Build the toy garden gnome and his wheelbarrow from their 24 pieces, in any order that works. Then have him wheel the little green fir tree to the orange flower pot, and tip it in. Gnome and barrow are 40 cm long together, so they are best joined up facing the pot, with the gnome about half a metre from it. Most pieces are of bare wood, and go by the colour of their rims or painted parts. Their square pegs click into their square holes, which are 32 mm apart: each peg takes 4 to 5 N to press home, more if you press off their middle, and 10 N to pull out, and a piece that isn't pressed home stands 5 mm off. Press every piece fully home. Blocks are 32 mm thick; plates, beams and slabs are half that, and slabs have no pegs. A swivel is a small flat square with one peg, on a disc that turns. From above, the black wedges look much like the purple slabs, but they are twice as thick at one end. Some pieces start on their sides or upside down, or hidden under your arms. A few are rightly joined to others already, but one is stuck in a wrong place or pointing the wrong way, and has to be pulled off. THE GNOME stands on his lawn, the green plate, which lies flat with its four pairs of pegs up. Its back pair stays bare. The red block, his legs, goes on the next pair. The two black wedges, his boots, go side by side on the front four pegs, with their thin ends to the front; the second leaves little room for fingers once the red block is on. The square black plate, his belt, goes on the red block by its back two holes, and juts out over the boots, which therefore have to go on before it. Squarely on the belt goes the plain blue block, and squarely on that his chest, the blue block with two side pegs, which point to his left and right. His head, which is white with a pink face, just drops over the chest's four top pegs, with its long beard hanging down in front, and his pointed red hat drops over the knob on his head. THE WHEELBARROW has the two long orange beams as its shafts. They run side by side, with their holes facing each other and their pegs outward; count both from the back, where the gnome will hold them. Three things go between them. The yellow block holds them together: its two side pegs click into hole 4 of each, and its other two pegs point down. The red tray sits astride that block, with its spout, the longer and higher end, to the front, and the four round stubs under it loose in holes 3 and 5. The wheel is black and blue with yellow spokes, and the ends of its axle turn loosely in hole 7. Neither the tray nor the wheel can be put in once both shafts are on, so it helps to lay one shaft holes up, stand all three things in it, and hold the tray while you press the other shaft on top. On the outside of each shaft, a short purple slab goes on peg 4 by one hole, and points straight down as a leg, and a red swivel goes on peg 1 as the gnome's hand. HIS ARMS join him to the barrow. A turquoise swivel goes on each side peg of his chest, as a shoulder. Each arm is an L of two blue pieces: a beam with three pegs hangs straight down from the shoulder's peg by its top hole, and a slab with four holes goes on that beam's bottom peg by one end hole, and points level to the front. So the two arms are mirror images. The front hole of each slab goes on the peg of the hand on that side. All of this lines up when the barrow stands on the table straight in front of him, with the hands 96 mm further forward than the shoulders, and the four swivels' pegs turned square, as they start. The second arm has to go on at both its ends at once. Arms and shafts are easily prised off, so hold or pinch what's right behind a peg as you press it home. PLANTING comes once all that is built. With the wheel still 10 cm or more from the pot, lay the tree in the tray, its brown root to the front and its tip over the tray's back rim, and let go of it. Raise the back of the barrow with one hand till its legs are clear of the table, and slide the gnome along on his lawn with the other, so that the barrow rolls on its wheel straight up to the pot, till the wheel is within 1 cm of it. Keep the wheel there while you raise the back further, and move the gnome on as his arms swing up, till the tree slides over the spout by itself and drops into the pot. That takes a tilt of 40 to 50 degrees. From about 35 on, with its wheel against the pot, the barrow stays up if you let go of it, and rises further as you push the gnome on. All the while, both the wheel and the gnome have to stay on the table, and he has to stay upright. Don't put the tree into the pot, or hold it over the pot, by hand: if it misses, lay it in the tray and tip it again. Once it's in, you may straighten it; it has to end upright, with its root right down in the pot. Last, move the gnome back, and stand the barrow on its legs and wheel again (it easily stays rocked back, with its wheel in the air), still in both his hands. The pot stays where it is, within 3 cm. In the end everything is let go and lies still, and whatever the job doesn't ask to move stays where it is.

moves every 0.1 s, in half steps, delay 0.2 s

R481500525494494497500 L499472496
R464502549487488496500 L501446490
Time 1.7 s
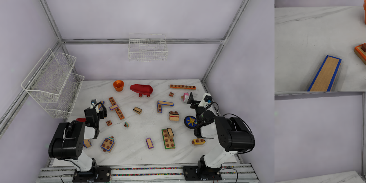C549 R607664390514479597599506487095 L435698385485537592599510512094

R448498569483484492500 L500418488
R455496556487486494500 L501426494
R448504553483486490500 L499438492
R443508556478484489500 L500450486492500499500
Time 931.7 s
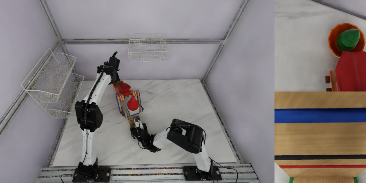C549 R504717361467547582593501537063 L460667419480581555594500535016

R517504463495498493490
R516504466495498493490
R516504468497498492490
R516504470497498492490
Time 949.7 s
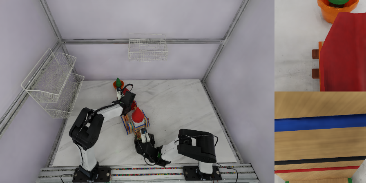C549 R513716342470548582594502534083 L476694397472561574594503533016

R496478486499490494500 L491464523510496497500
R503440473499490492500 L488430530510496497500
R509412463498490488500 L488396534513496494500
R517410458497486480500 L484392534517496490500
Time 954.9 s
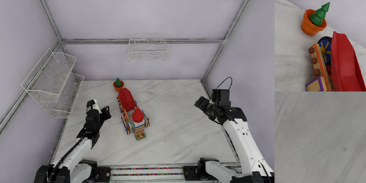C549 R602663363509576564578535448083 L459678372517534593584445505016

R484504502498486502500 L501480508508500499500
R484504502498486502500 L501484506506500499500
R484504502498486502500 L501488504
R486504502498488502500 L501490504
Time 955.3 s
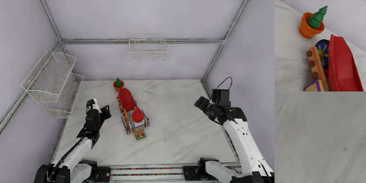C549 R602663363508576564578535449083 L459676373517531593583445504016

R492504501498490500500 L501490504
R496504502498494498500 L501492504
R498504502 L501492504
R498504502 L501492504
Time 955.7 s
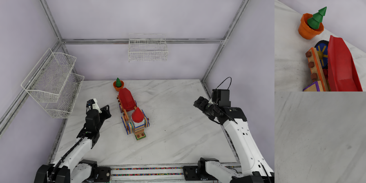C549 R600663363504576565579537452083 L459676373517531594583445503016

R498504502 L500492502
R500504502 L500490502
R500504502 L500492502
L500492502
L500492502
L500492502
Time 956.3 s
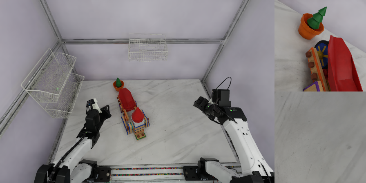C549 R600663363504576565580536452083 L459676373517531594583445503016

L500492502
L500492502
L500492502
L500494502
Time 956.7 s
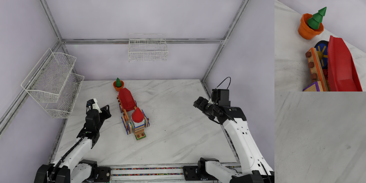C549 R600663363504577564580535452083 L459676373517531594583445503016

L500494502
L500494502
L500496502
R471494506502490504500 L500496502
R441488514503478508500
R422482518505472509500
R410474520507468511500
R408468518509468511500
